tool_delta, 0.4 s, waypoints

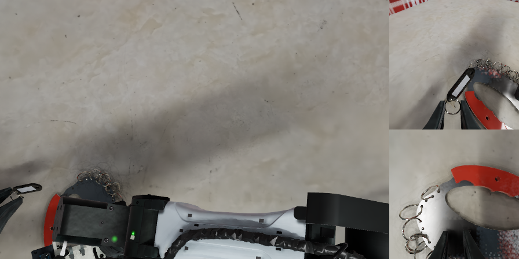R -164 754 -7, -45 88 -14, -30 -1 95, 20. L -295 697 63, 60 46 65, 75 -5 -66, 20. Camera 773, -1 97 24, 100 1 0

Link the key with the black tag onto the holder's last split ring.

R494496501501498500501 L516497497500506504480
